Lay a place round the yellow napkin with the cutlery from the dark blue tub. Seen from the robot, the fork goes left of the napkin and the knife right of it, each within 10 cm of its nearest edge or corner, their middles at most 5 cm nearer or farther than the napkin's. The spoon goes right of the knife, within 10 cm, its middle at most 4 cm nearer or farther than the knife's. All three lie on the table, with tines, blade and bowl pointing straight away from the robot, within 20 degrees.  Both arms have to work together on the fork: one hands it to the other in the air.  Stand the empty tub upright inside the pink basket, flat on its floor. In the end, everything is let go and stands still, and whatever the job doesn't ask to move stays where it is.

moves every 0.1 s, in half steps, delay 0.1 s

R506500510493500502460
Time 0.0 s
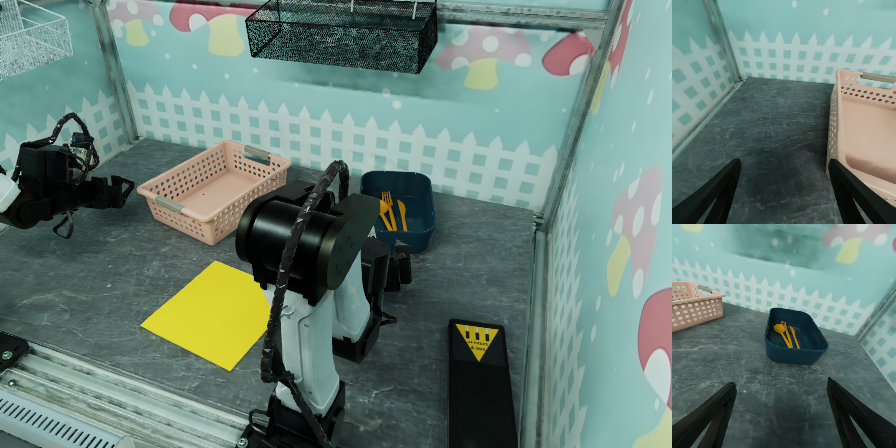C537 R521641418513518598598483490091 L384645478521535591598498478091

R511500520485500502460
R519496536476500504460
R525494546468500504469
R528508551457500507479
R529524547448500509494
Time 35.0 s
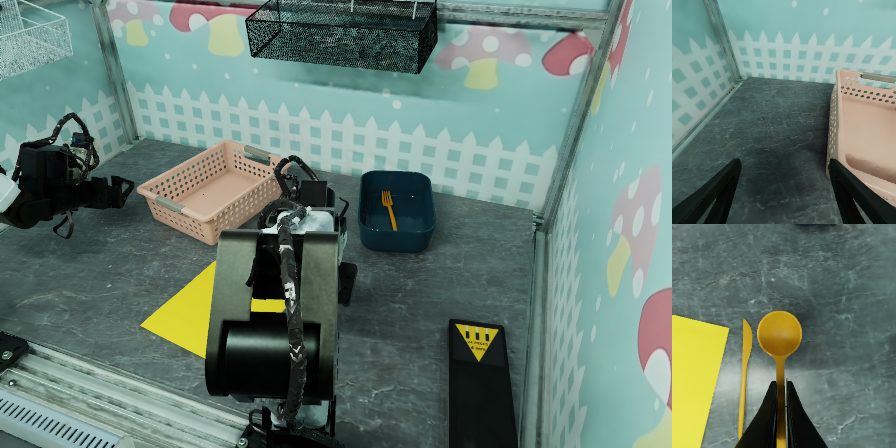C537 R502655392513591539597498474007 L384645478521535591598498478091

R497516495519518499494
R502504515523516500494
R505498526523514500494
R504498530523510500494
R502494532521508499494
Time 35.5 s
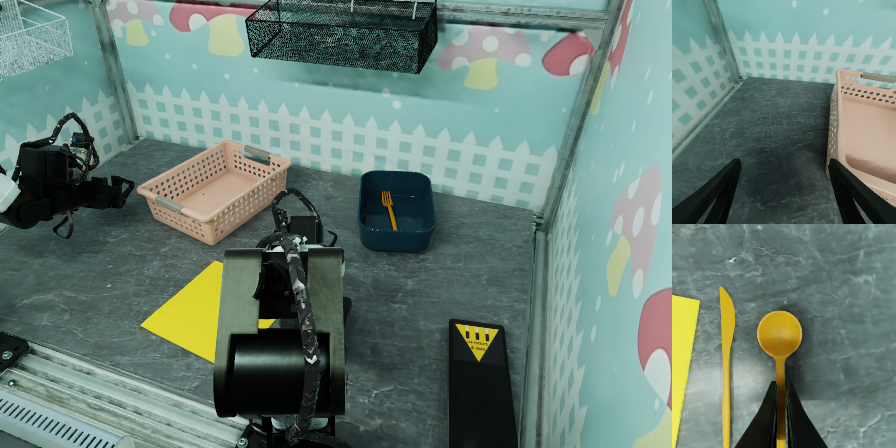C537 R501664386515591538595497469007 L384645478521535591598498478091

R502494532519508499494
R502490532518508501494
R502492530516508500494
R503496521515506500494
R502500517510506501494
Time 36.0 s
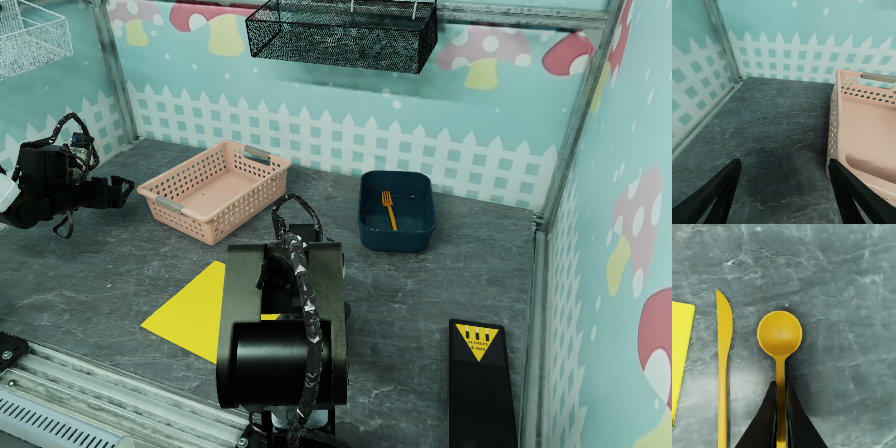C537 R501666389516589542595498468007 L384645478521535591598498478091

R501498513508506500494
R500498508506504502494
R499498504
R499496502
R500496500501504502521
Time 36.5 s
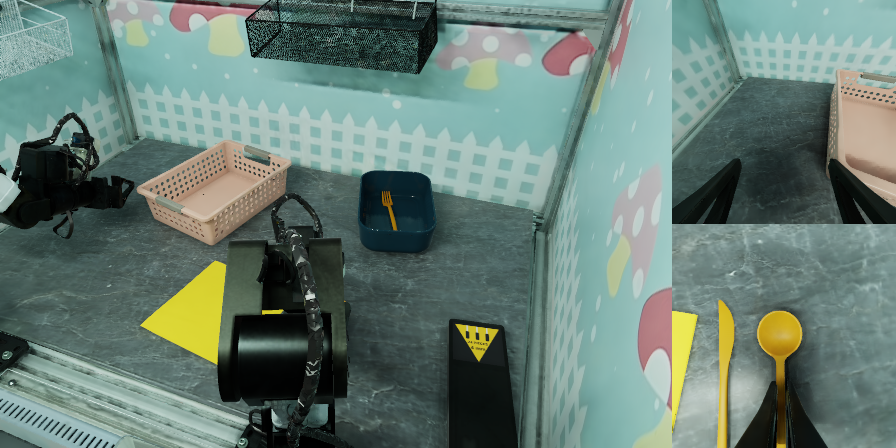C537 R501667390517588545595499468007 L384645478521535591598498478091

R500496500501504502521
R499496502501504502516
R498496501
R498496501
R498496501
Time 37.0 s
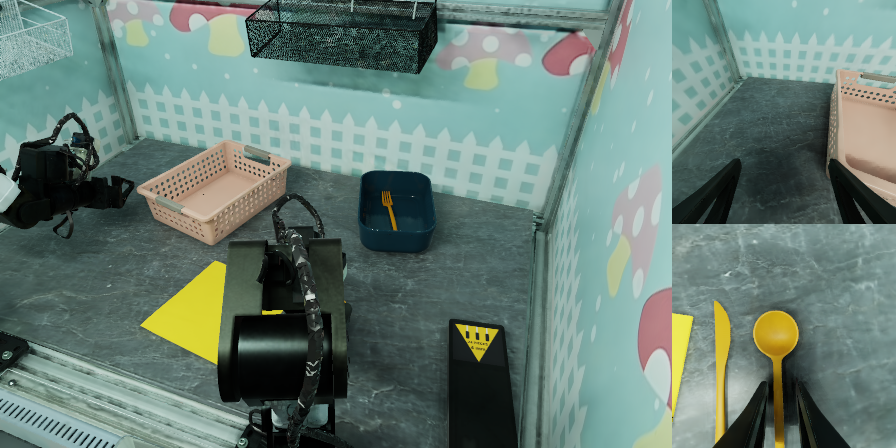C537 R501667390518588544594498465027 L384645478521535591598498478091

R498496501
R497496503
R499496504
R499496504
R499496504
R499496504
R499496504
R499496504
R499496504
R501496504
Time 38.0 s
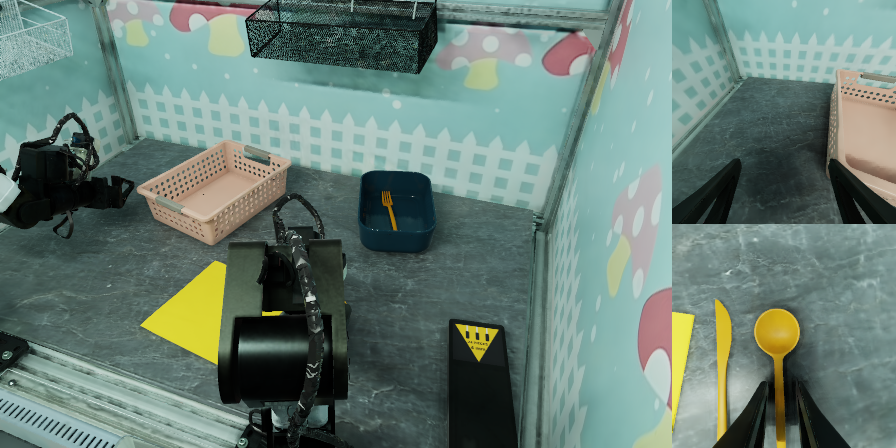C537 R501667389517588544594499466027 L384645478521535591598498478091

R501496504
R503496505
R503496505
R503496505
R501496504
R501496504
R501496504
R501496504
R501496504
R501498504
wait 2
R504468507
R508436515500498500500
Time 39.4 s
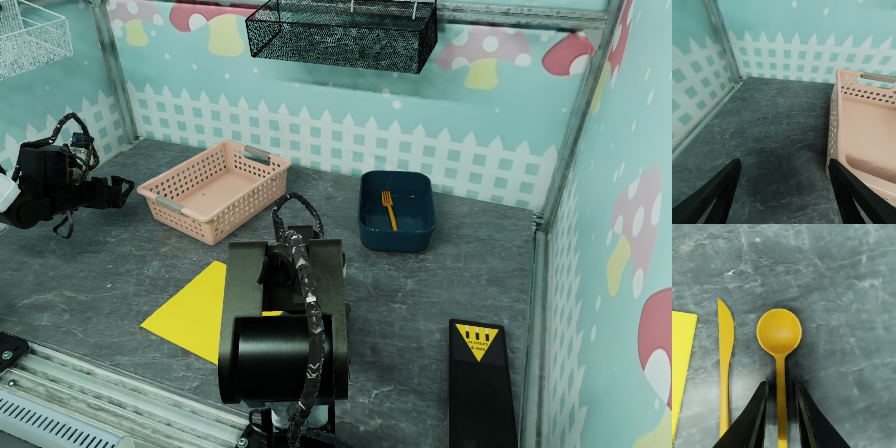C537 R501666390516588544594499466027 L384645478521535591598498478091

R524416548498492499493
R543418570492484500493
R546450566485480500500
R538474558482476499500
R526484548483474502500
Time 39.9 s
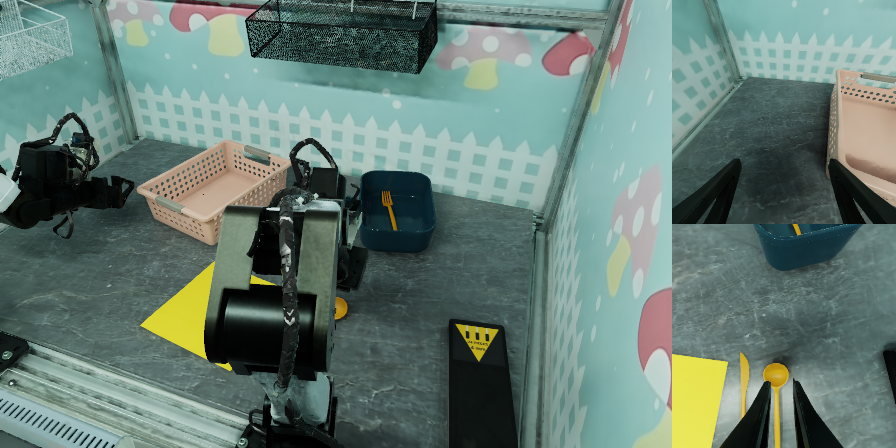C537 R509648406516587547595500469021 L384645478521535591598498478091

R516494531485478500500
R519494536489480501500
R524498544489480501500
R533494561487482503500
R525498546491484502500
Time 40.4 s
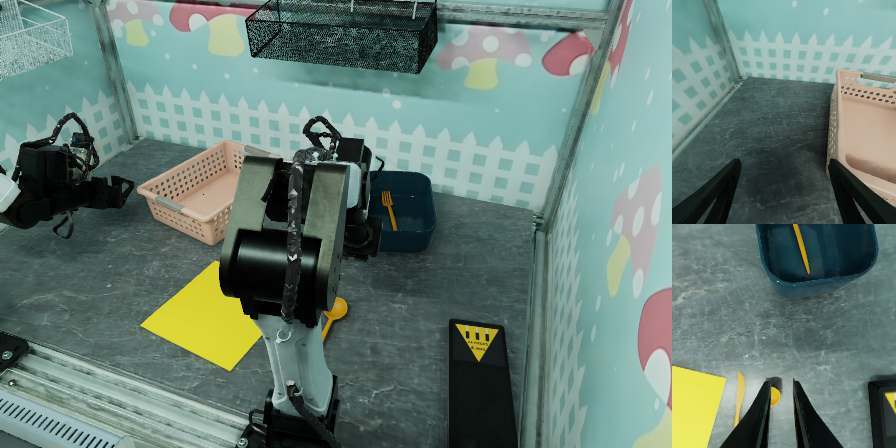C537 R515644418511589544598498478021 L384645478521535591598498478091

R523502546491484504500
R524510544489482503500
R535510563487482503500
R525512544489484503500
R524514542489484503500
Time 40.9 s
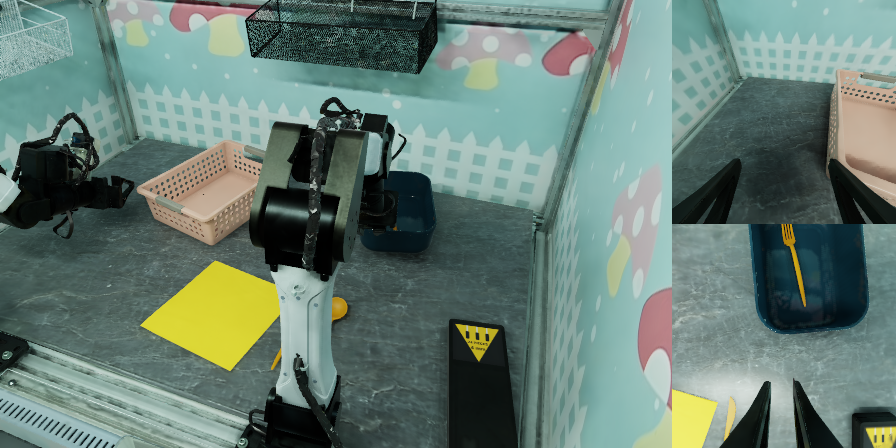C537 R522642432509590543599497486021 L384645478521535591598498478091

R524516542488482505500
R533518561488482505500
R524520542488484505500
R523522537488484505500
R523522539486482505500
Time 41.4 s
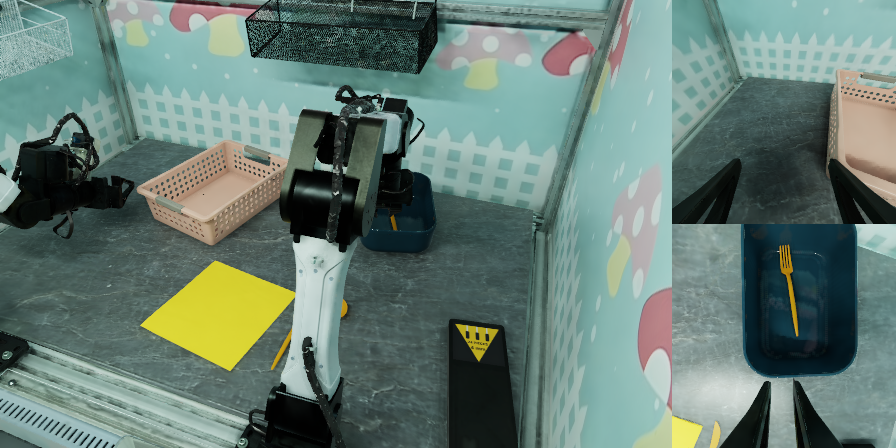C537 R528642444505591541600497494021 L384645478521535591598498478091

R531522554488482505500
R530544550486484505500
R522562533484484506500
R515568521483486508500
R511564513486488507500
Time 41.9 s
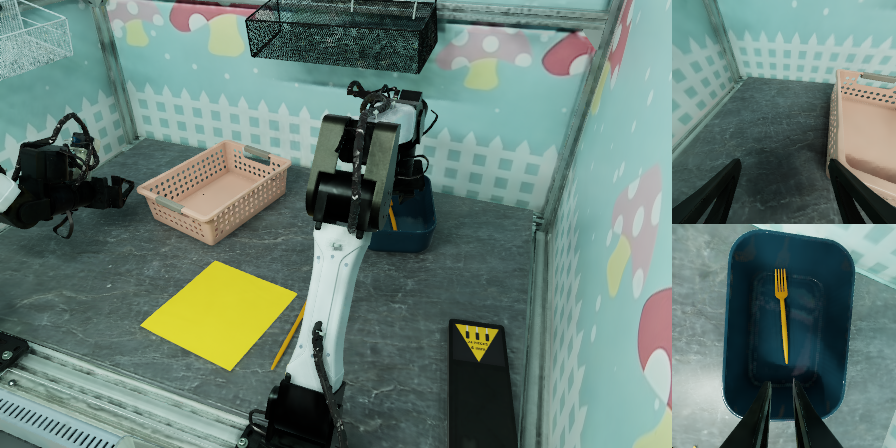C537 R535647457503592539600496502021 L384645478521535591598498478091

R507546504490490508500
R503540497492492506500
R502538494492494506500
R500542494493496504500
R501546496493496504500
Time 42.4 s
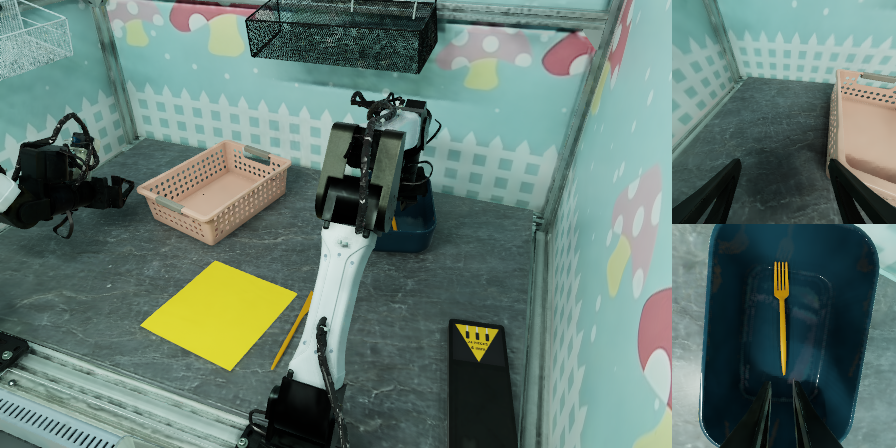C537 R536651459501593536600497505021 L384645478521535591598498478091

R501546496495496505500
R502546499495496505500
R502546499495496505500
R501548496495496505500
R502540494495496505500
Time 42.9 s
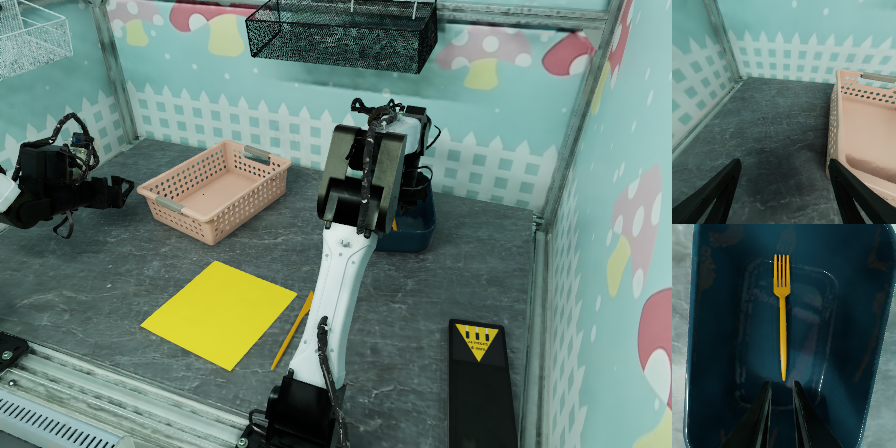C537 R536655460500593535600497506021 L384645478521535591598498478091

R502532494497498505500
R500532492497498505500
R500532492495498505500
R499532489494498507500
R499532487494498507500
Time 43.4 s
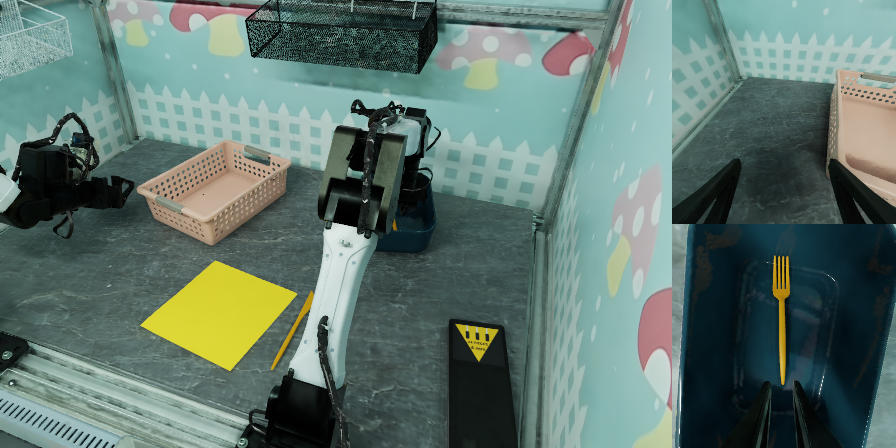C537 R537655461500593537600497507021 L384645478521535591598498478091

R499530487495498505500
R498522491495498503500
R497512497
hold
R498496501
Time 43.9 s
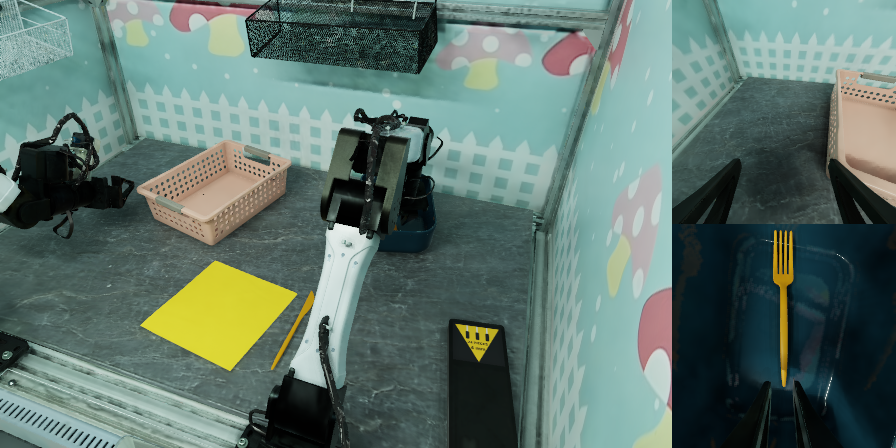C537 R537660459498594534600500507021 L384645478521535591598498478091

R498496501
R499496502
R499496502
R499496502
R499496502
R498496501
R499496502
hold
hold
hold
R500496500
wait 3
R505508497
R507518496
R505520497500502500500
R503526495
R503528495
R503530495
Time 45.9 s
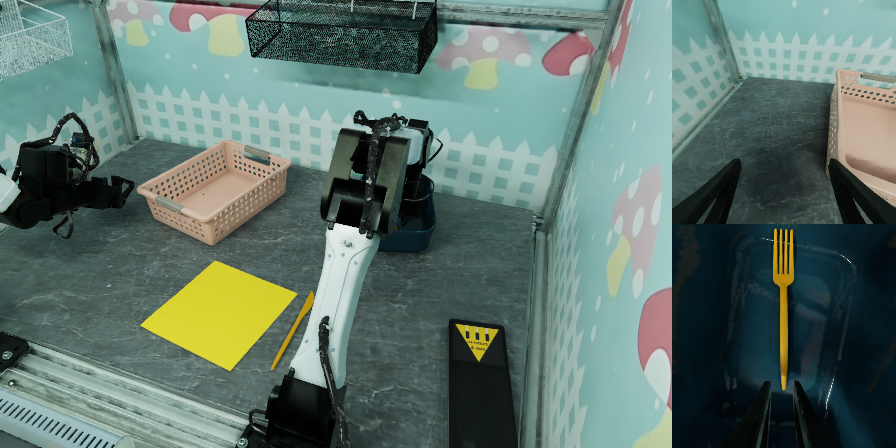C537 R537661459498594535600499508021 L384645478521535591598498478091

R503530495
R503530495
R503532495
R502536492
R503530495
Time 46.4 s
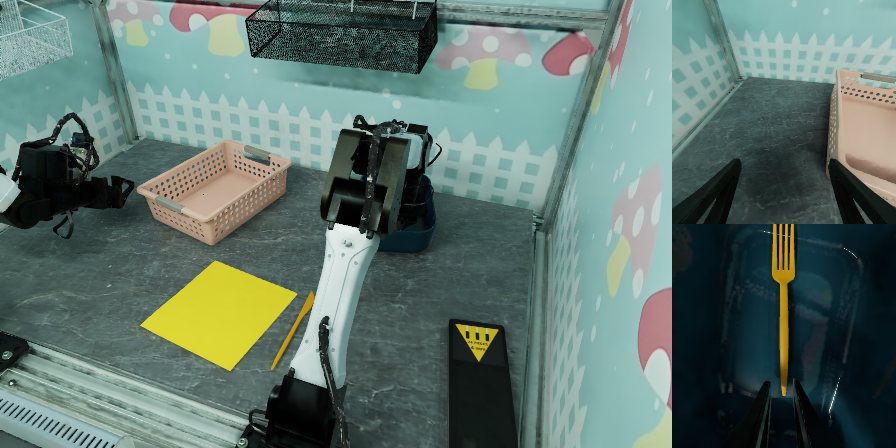C537 R537663460499594535600499508021 L384645478521535591598498478091

R502528492
R502526492
R502524492
R503524490
R503524490
R502522492
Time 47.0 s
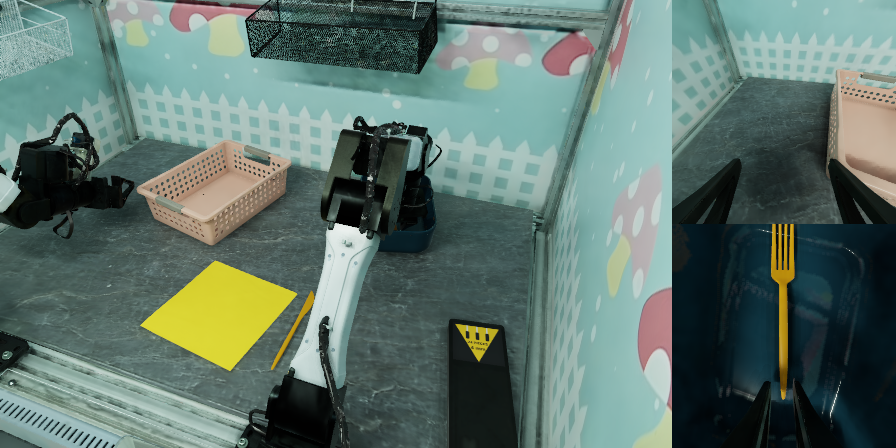C537 R537665459499594535600499508021 L384645478521535591598498478091

R502516494
R503508497
hold
hold
hold
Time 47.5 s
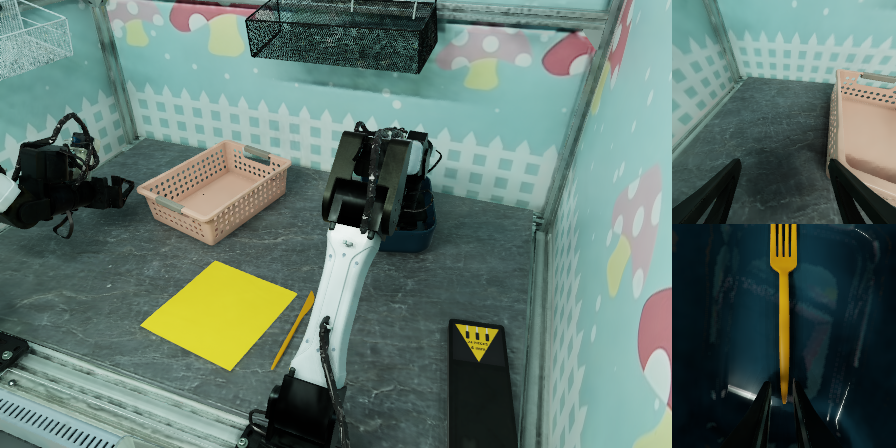C537 R537667459498594534600500507021 L384645478521535591598498478091

hold
R501502496500500500480
R501502496500500500480
R503502495499500498494
R503502495496502499495
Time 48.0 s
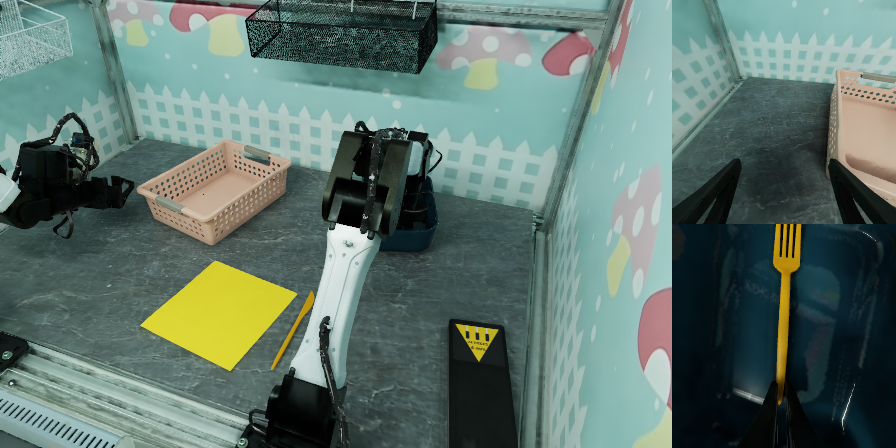C537 R537667459497593536600500508006 L384645478521535591598498478091

R503502495496502499495
R503502495
R503490495
R503478495499502498495
R502448492
R502418492501502498495
R502412494
R501386498507502498495
R499368502509502496495
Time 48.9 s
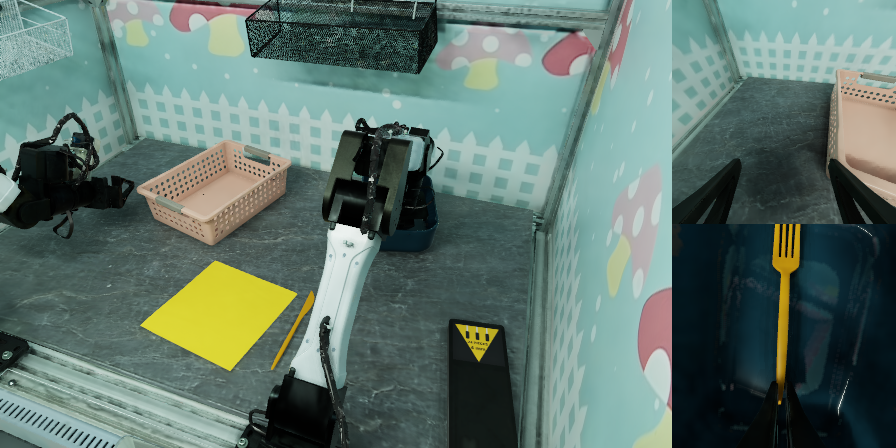C537 R537663458497595532600501507006 L384645478521535591598498478091

R498354501512502495495
R486354498516502494495 L505492489498500501460
R472366488516502496495 L510484478494500500460
R450388476513504497495 L517472461489500503474
R435408470513506497495 L520466449485500502494
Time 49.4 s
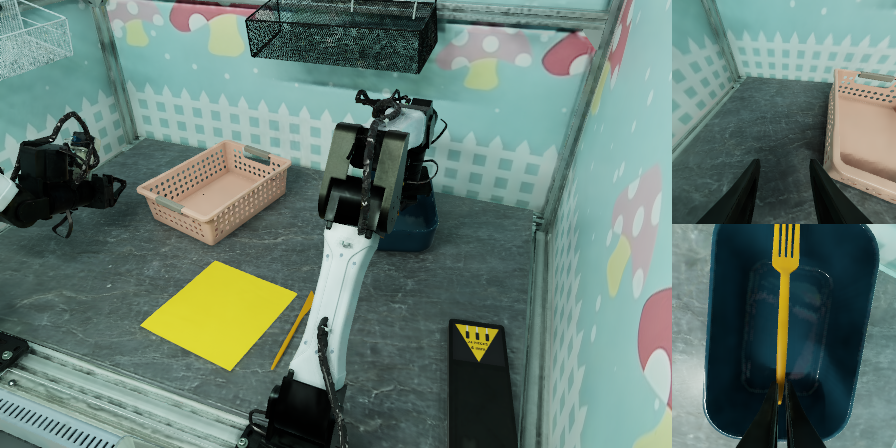C537 R536646457499593537600499505006 L385642475522535591597499477048

R416432467513506497495 L516474448482498506500
R409440476519506497495 L511484451480496507500
R421440487524506496495 L505496458478494506500
R426440490528508497495 L503498457478494506500
R427440493530510496495 L503494457480494507500
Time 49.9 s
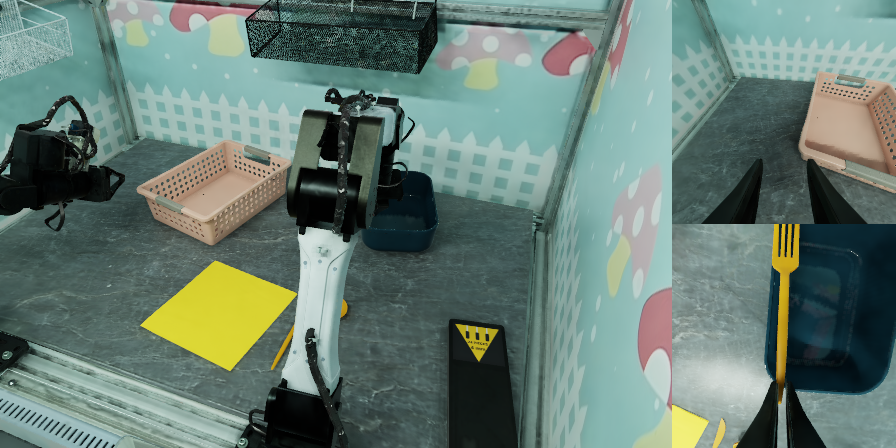C537 R520645446499593537600500503006 L390635467523542588597498475046

R422444489528512495495 L506486456480494507500
R443442503526510497495 L500492469484494506500
R445444506528510497495 L498490468484494506500
R440452499528510497495 L498492462484494506500
R428458483526512497495 L506480454484496506500
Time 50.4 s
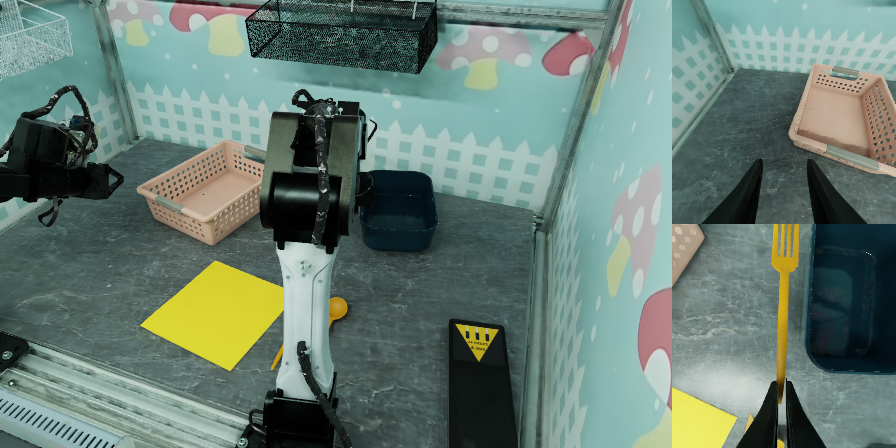C537 R507644440503591542600498498006 L393632460522549584597499475046

R439452496525508498495 L501480465489496503500
R441450503529510500495 L499482467486494505500
R440456499529512500495 L498488460483492508500
R429464485529514500495 L507480452483494508500
R439458496527510501495 L500482463488494505500
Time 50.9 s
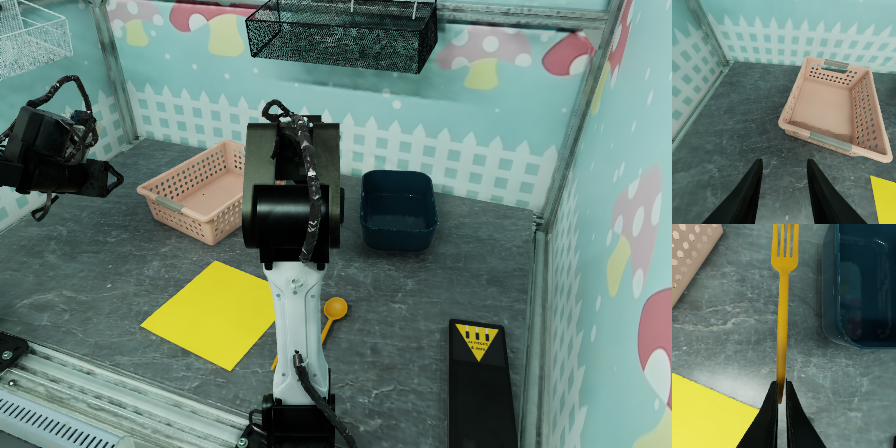C537 R493646433505588547600497495006 L397627453523555580596498473046

R442456501529512501495 L495484464486492507500
R440458500531514500495 L496486460483492510500
R430468490531514500495 L509478453481494509500
R439464496527510501495 L501488465485492508500
R444462500531514502495 L500498463480492511500
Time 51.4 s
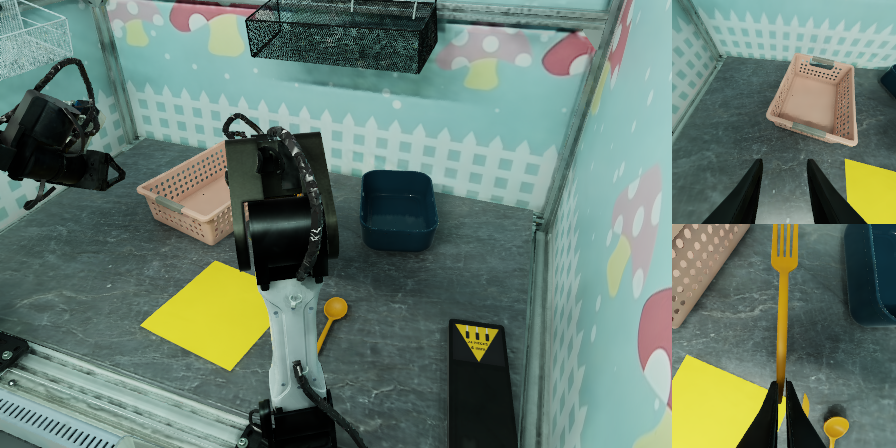C537 R479648427507585552600496493006 L402620446524560576596496473046

R442464499532516502495 L505502460477492515500
R431472488532518502495 L519492453476494514500
R441466497528514503495 L508494463482492512500
R444464500529516506495 L505502466480492513500
R441468497531518506495 L509506467477492517500
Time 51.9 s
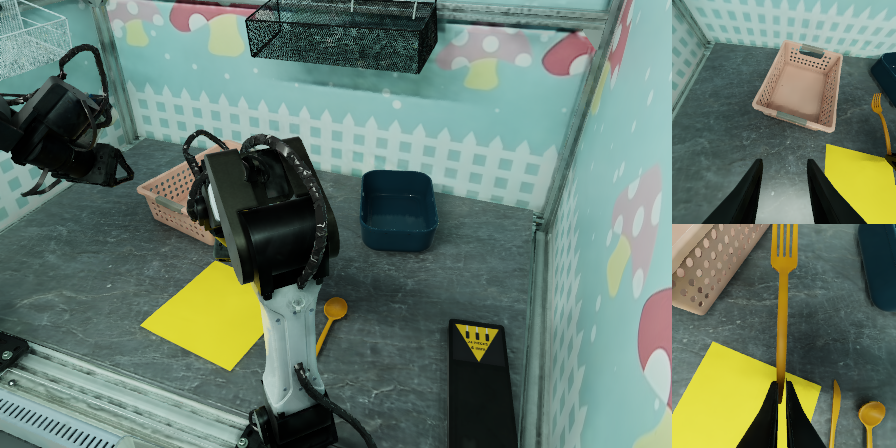C537 R468650422511581558599495488006 L408618439523569569596495473046

R431478486532518504495 L526502464474494518500
R442476493528514505495 L517502469479494515500
R445480496528516505495 L515512473477494515500
R444486493526518503495 L521518477475496516500
R430496481527518501495 L538518475473498516500
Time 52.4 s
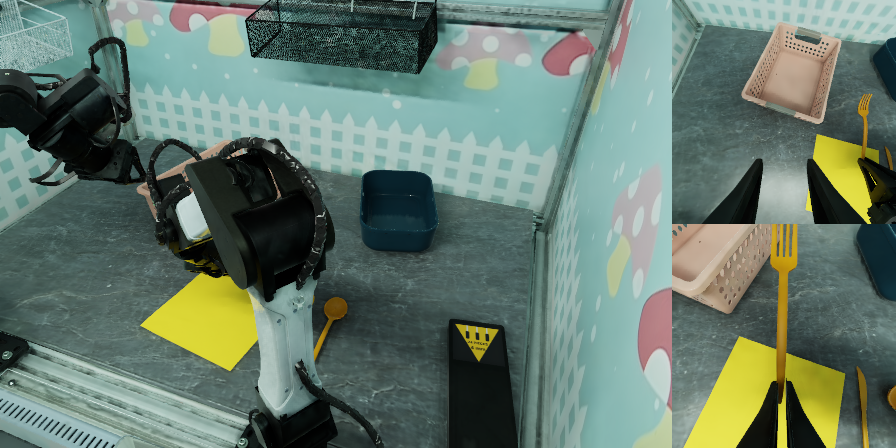C537 R457652417514574566598497483006 L416617436518577561597497475046

R443492487522514502495 L525518476478500513500
R447486490524518504495 L530524479474500514500
R440482490528520505495 L540528484471500515500
R442480493526518505495 L544526489473500516500
R455474498521512506495 L546536490471500517500
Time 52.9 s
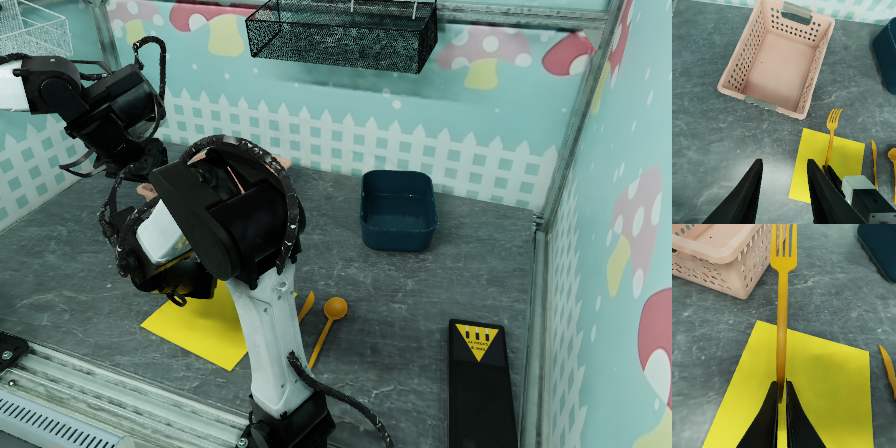C537 R444657411517570570598496479006 L430619436517585550596496474046

R485466510517512505495 L545536487469500516500
R498462516515510504495 L538530489471500515500
R494464515514508502495 L539538488469500516500
R494466515512506501495 L539542486468500518500
R493466512512506501495 L531538485471500517500
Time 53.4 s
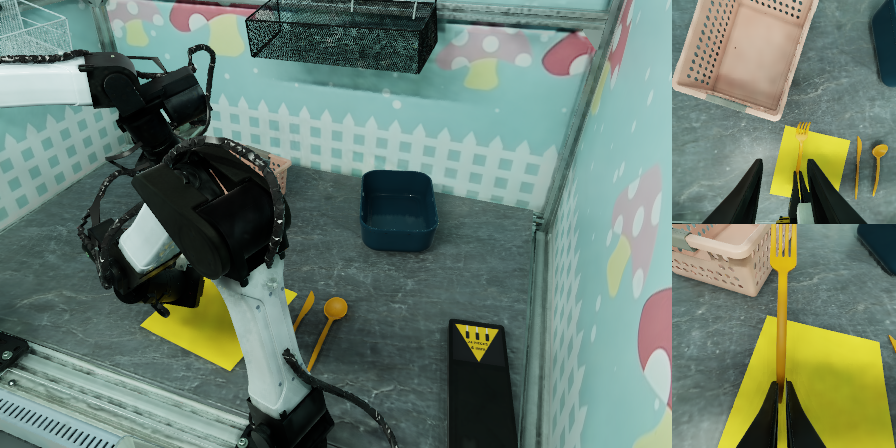C537 R443656410519567572597499476006 L444624436515592537596495472046

R493472511510504503495 L520550480472498519500
R498482506 L504556476472498519500
R500490500 L496544478479498517500
R498494499 L484548475483498516500
R498494499 L478546475486498515500
